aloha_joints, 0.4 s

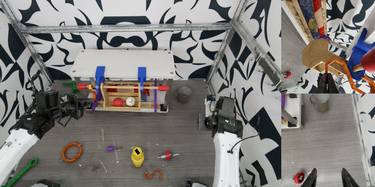R joints -19 63 65 -58 -8 -11, 270 -370 224, 56 -6 -82, -9 -100 0, 44. L joints -17 66 62 -23 24 -95, 337 141 298, 67 -61 -42, 50 -4 86, 4. Camera -110 -83 889, 63 0 -77, -1 -100 -1
[-0.290, 1.152, 1.084, -0.401, 0.423, -1.659, 0.04, -0.338, 1.095, 1.139, -1.020, -0.135, -0.192, 0.47]

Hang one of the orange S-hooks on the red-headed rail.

[-0.280, 1.141, 1.099, -0.374, 0.417, -1.663, 0.00, -0.338, 1.095, 1.139, -1.020, -0.135, -0.192, 0.48]
